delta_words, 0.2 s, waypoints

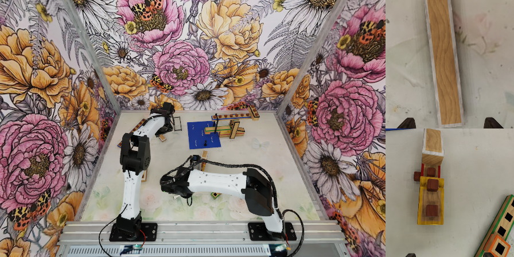R 44 752 332, 34 72 60, 94 -25 -23, 55. L -183 795 636, -25 90 35, 85 3 53, 55. Camera 866, 1 77 64, 100 -1 0

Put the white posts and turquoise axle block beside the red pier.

R left 15 down 15 near 6 tipaway 20 ccw 3 tipleft 8 close 1 L left 19 down 16 away 20 tipaway 4 ccw 6 tipleft 1 close 1
